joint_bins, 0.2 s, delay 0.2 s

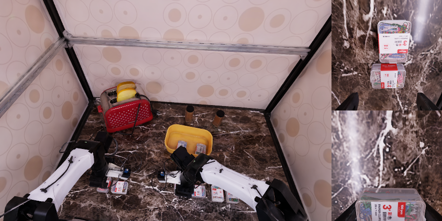R joints 48 100 68 -47 -9 -41, 213 -27 62, 0 24 -97, 100 -1 0, 68. L joints -5 78 54 -67 -1 86, 207 290 92, -3 1 -100, -100 0 3, 74. Camera -44 24 859, 65 4 -76, 8 -100 2

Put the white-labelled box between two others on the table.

128 128 127 128 128 128 72 128 128 128 128 128 128 203
